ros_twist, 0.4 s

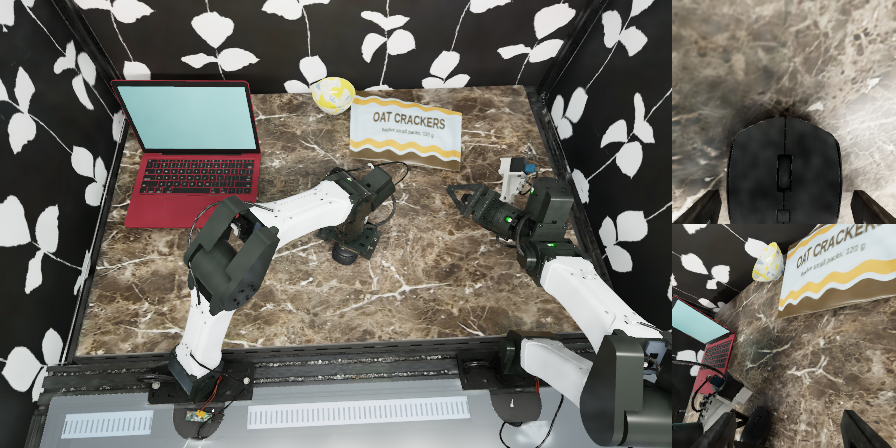R 323 -227 146, 74 55 -39, 9 -66 -75, 65. L 279 -1 20, 8 -4 -100, -47 -88 0, 78. Camera -97 47 858, 46 -2 -89, -4 -100 0

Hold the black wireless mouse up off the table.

right_twist: {linear: {x: 0.000, y: -0.001, z: 0.000}, angular: {x: 0.00, y: 0.00, z: 0.00}}
right_gripper: {position: 0.064}
left_twist: {linear: {x: -0.001, y: 0.001, z: 0.001}, angular: {x: -0.01, y: -0.01, z: 0.01}}
left_gripper: {position: 0.046}
